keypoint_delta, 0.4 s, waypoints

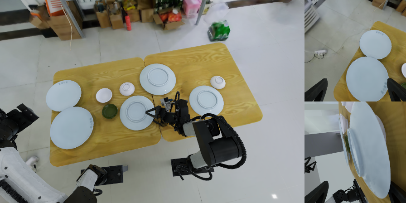R -9 749 220, -93 31 18, 29 95 -12, 94. L -493 507 137, -47 73 50, 73 0 68, 94. Camera 802, 0 93 38, 100 0 0

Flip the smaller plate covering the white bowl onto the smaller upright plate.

R495496510503502510505502515
